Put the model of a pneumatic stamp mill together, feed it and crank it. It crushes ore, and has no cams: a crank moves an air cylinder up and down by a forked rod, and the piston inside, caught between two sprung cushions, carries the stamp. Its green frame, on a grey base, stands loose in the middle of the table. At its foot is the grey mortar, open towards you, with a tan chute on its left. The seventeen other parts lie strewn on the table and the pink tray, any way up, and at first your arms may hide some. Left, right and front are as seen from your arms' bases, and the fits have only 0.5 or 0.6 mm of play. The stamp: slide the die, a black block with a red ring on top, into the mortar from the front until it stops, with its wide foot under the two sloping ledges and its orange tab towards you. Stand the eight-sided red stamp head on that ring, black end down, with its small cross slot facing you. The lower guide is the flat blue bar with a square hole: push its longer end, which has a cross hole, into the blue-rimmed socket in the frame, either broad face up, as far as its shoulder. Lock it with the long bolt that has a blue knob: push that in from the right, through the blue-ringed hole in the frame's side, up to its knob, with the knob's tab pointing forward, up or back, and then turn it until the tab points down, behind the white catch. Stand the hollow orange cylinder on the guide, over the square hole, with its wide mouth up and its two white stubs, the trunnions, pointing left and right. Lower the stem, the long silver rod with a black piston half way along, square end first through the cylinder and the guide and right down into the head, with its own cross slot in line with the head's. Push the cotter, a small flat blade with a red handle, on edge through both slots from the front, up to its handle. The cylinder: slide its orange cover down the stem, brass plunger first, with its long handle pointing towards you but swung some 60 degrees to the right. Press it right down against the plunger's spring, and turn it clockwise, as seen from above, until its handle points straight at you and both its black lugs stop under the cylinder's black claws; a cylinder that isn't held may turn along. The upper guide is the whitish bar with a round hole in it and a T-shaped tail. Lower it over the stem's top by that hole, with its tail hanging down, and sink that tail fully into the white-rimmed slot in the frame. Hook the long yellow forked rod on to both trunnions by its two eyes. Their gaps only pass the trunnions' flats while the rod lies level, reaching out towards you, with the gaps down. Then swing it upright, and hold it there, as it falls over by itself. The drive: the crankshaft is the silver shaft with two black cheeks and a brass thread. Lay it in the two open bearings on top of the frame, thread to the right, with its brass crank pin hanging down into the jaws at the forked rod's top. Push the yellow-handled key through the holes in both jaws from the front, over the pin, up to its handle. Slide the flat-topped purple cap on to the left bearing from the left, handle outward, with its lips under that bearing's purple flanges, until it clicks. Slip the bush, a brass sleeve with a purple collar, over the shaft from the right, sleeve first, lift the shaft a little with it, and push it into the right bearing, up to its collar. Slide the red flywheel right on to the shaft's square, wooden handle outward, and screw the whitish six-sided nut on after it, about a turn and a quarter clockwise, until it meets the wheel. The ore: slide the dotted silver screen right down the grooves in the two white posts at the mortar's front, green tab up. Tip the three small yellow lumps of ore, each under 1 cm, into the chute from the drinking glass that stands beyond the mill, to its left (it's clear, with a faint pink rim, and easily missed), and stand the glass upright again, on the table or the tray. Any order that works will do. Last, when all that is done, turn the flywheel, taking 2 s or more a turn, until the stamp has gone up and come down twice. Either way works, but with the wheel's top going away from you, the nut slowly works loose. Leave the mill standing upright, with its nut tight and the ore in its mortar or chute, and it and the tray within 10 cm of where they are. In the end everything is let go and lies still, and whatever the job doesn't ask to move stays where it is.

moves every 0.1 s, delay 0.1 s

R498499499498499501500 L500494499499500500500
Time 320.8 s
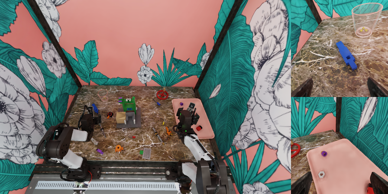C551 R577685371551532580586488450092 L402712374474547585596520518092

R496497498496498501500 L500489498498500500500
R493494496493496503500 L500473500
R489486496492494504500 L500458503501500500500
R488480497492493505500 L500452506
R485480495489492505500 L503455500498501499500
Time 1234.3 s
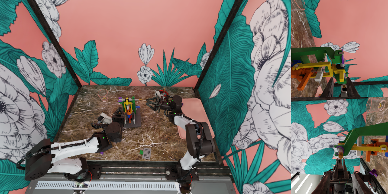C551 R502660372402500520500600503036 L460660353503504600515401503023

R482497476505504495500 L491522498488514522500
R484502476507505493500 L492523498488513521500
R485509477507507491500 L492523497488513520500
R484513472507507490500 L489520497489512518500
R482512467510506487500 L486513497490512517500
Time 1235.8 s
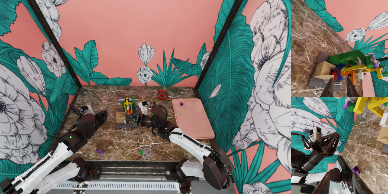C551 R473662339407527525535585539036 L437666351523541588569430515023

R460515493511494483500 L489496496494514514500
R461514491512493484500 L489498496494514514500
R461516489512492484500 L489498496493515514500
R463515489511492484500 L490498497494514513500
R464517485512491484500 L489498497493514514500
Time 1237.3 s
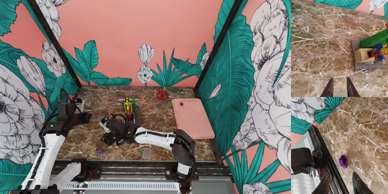C551 R435687315427567511548539579036 L415670350518574565598479497023

R491524484513494485500 L487498498494511510500
R494527482514494484500 L487499498495510510500
R497529484516495482500 L488500497494510510500
R497530484518495482500 L488500498495509509500
R498532482518495482500 L489500498495508508500
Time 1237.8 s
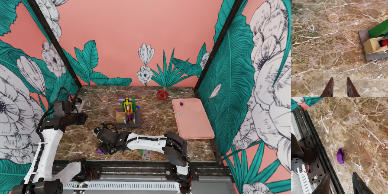C551 R432697307439577517545517588036 L410672348513581557599493487023

R500530488516496483500 L492499499496506506500
R499526494514497486500 L494497500497505504500
R492518502510499492500 L495496502498502502500
R488512506507500498500 L496495503
R484508508504500501500 L497496503
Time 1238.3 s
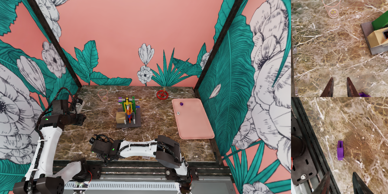C551 R432708302450582526542497591036 L408673347511584552598500480023

R483505507503500503500 L497495504
R482503507502500504500 L498495504
R484501505502500503500 L498495504
R489501503 L498495504
R494502501501500500500 L498495504
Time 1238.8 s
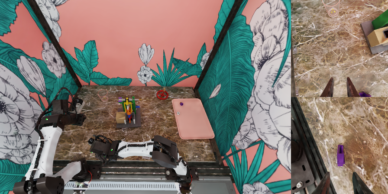C551 R429710303448581527541496591036 L408673347511585552598500479023

R498505499501500498500 L498495504
R501507498501500497500 L498495504
R501507498501500497500 L498496503
R501507499501500497500 L498498501
R501507500501501497500
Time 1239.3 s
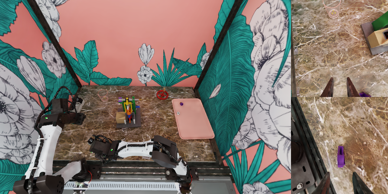C551 R428710303447581527541496591036 L407672348511585552598500479023

R501507499500501497500
R501507499500500497500
R501507499501500497500
R501507499501500497500
R501507498501500497500
R501507499500500497500
R501507499500500497500
R501507499501500497500
R501507498501500497500
R500507499500500497500
R501507499500500497500
R501507499501500497500
R500507498501500497500
R500507498500500497500
R501507499500500497500
R501506499501501497500
R500507498501500497500
R501507499501500497500
R501507500500501497500
R501507499500501497500
R501507499501500497500
R501507499501500497500
R501507499501500497500
R501507499500500497500
R500506499501500497500
R500507499501500497500
R500507498501500497500
R501507499500500497500
R501507499500500497500
R501507499500500497500
R500507498501500497500
R501507498501500497500
R500506499501500497500
R501506501500501497500
R501506500500501497500
R500506500501501497500
R499505499
